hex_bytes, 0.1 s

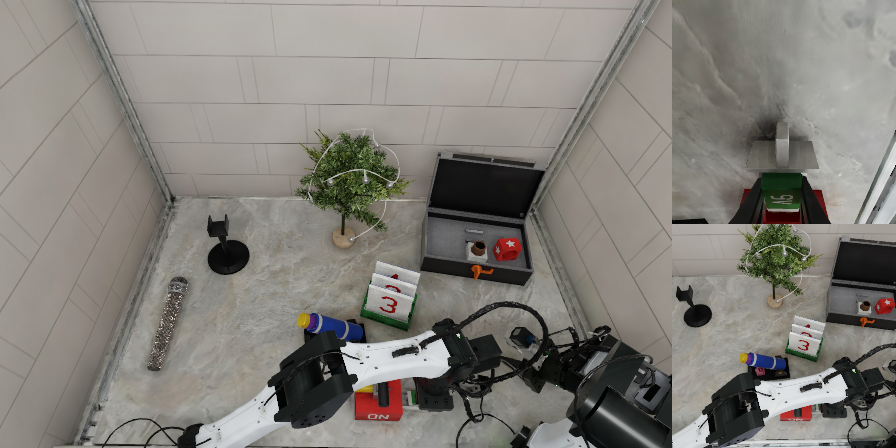R 400 870 360, -53 59 61, -63 21 -74, 42. L 199 882 265, 0 100 0, -3 0 -100, 26. Camera 922, 1 76 65, 100 -1 0

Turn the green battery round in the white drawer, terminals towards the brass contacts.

8008008008008008008FB7EA7F680C800800800E4C
